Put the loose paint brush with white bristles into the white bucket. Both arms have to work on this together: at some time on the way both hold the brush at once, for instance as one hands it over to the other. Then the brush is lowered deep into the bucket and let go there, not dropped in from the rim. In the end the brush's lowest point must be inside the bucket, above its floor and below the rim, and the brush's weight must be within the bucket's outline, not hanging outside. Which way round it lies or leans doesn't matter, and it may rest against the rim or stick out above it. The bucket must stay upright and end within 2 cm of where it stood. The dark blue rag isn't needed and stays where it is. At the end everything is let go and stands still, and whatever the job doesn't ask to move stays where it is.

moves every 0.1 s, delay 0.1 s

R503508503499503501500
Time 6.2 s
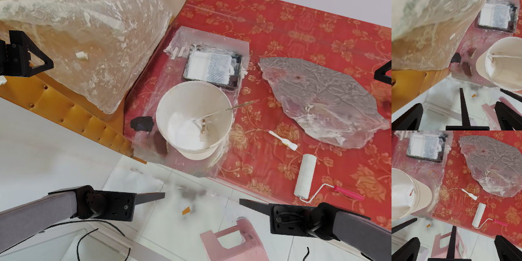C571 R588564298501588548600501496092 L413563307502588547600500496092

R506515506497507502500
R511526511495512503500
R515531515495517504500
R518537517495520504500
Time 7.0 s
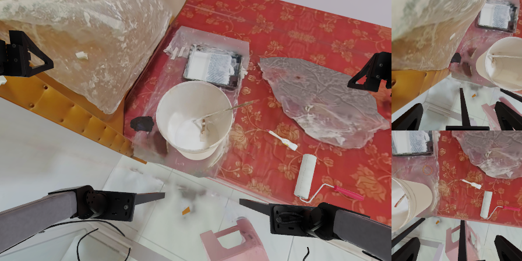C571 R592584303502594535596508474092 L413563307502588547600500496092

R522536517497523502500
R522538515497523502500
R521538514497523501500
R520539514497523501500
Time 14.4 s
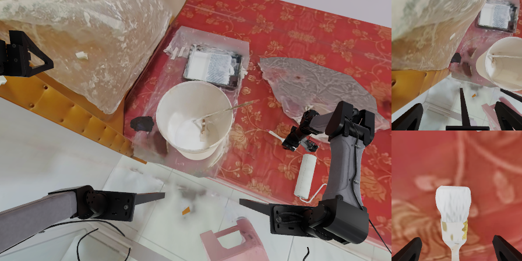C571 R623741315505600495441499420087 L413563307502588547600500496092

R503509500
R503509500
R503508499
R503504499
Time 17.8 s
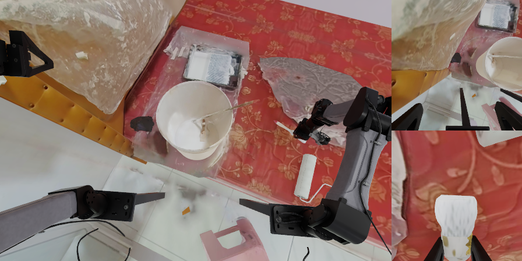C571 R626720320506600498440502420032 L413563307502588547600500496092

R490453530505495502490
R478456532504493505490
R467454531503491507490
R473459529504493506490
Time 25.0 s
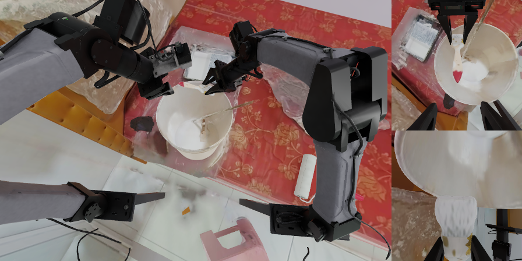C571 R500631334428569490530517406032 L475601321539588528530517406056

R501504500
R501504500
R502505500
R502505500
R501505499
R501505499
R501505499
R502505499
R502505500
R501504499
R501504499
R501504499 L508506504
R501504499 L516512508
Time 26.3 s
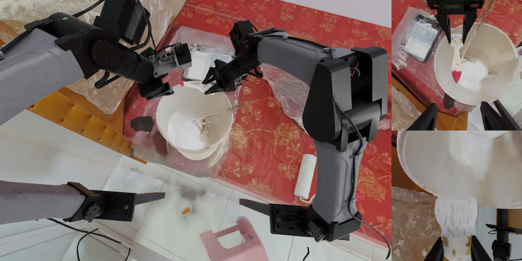C571 R500631334428569490530518406032 L476601320539588528529517406056

R501504499 L514512508
R501503500 L513511511
R501502500 L511506513502497499500
L512507514502497499500
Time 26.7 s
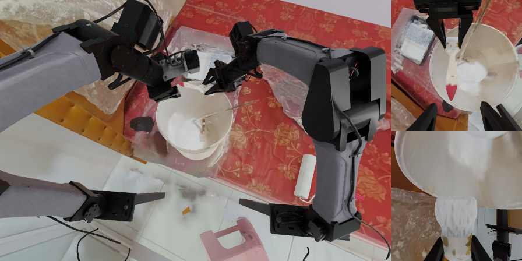C571 R500632334428569490530517406032 L480606321539588526526516405056

L509504512501496500500
L507502512502496500500
L507498512503496499500
L507497513504496499500
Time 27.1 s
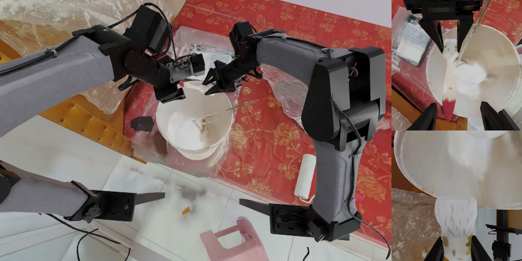C571 R500632334428569490530517406032 L483611322539589524526515404056

L506498513503496499500
L506499513503496500500
L505500513502496500500
L506499512503496500500
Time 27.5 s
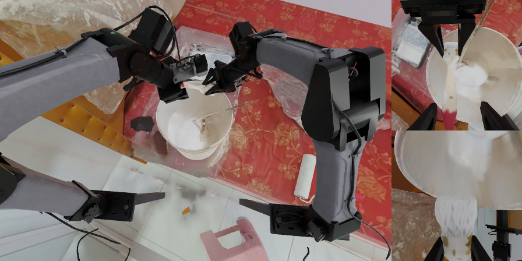C571 R500632334428569490530517406032 L485613323539589524525515404056

L504495512503496500500
L503491511504496499500
L501490511503496499500
L501490511503496500500
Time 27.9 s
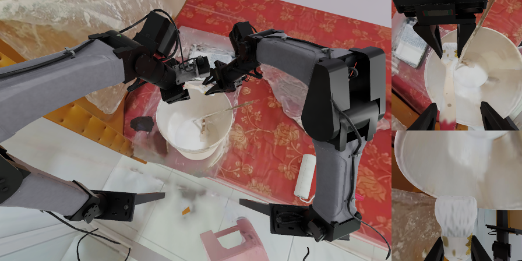C571 R500632334428569490530517406032 L486614324539589524525515404056

L501491510503496500500
L500491510503496500500
L500492508502496500500
L500495506502497500500
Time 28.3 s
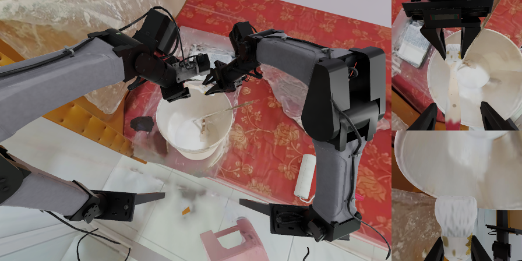C571 R500632334428569490530517406032 L486613325539588526527516405056

L499497503
hold
hold
hold
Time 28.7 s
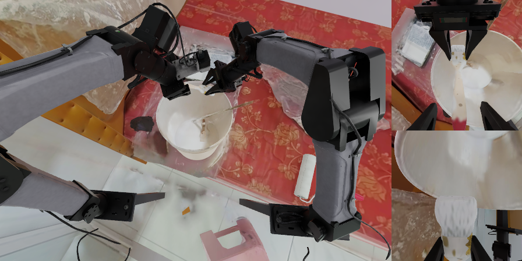C571 R500632334428569490530517406032 L486612326538588528529517406056

hold
L500500499500500500460
L500500499500500500460
L500500499500501500464
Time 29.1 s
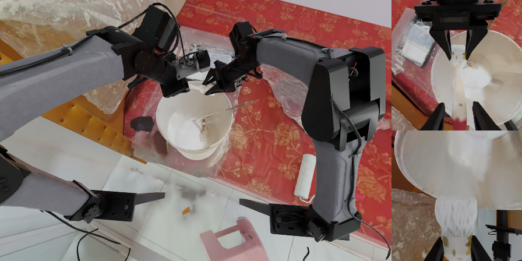C571 R500632334428569490530517406032 L486612327538588528529518406027

L500500499500501500483
L500500500500501500486
L500500500500501500486
L500500500500500500486
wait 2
R500500500500500500540
R500500500500500500540
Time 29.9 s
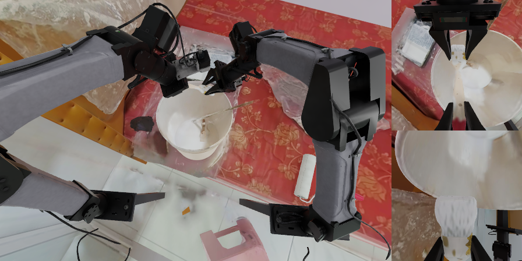C571 R500632334428569490530517406035 L486612326538588528529518406014

R500500500500500500537
R500500500500500500506
hold
hold
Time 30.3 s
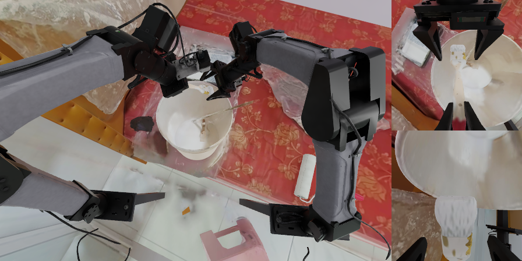C571 R500632334428569490530517406075 L486612326538588528529518406014

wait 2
R507493501
R514486502
R523477504500500499500 L499507497497497502490
R532469505 L498515494494494504490
R529472502499500498500 L497515494494494504490
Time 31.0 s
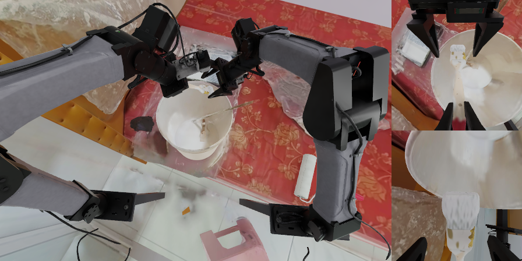C571 R503629337428569491530519406075 L486612326538588528530517406014

R529470501498499497500 L494525489490490507490
R528469499497498496500 L491532485487486509490
R522474497497498497500 L491529486489487508490
R523484496495499496500 L489533483487485510490
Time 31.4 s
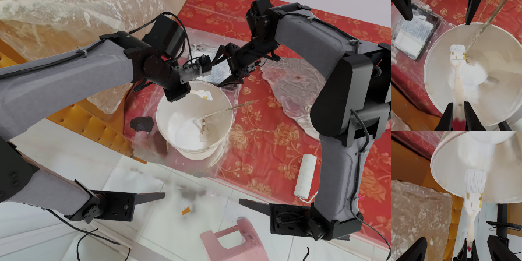C571 R510618342428570495530523407075 L486618325532592525536513408014

R524495492491499495500 L486536481486483511490
R518498492492499496500 L485544477484481513490
R513502490493499497500 L484549475483480514490
R509506487493500497500 L482548474483479515490
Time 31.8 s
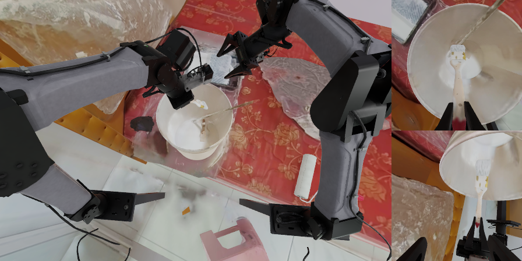C571 R515613344429571494530523407075 L486628321521596518548506412014

R506506489494500497500 L480546473483478515490
R506506490494500497500 L479546473484479515490
R506506490494500498500 L480545474485480515490
R505505492495500498500 L482545478487484513490
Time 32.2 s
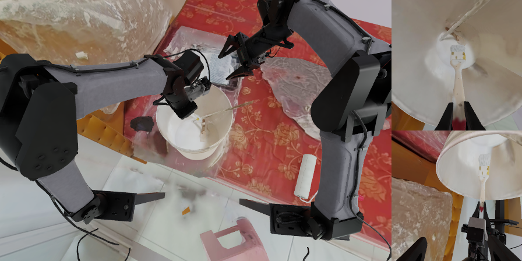C571 R516614343430571493531520407075 L484641316509599507562500422014

R504504495497500499500 L484546481489487511490
R503504497 L486545485492491509490
R502504498 L489546489495493507490
R501503499 L491547491497495505490
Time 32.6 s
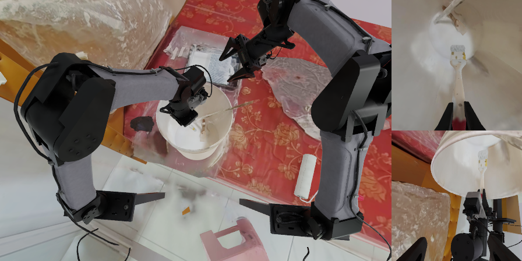C571 R517614341431572490531517406075 L481655312501600498570498429014

L491549491497496505490
L491550491497497505490
L491549492498498504490
L491549491498498504490
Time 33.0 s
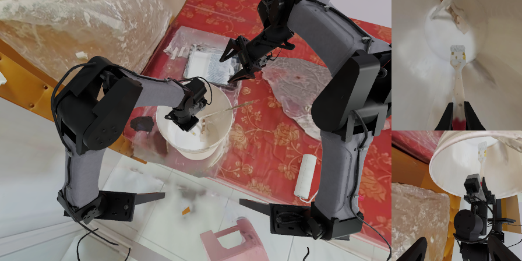C571 R517615341431572490531516406075 L481669311500600497572498431014

L490548491499498503490
L490535491499498504490
L490531491499499504490
L490529491499499504490
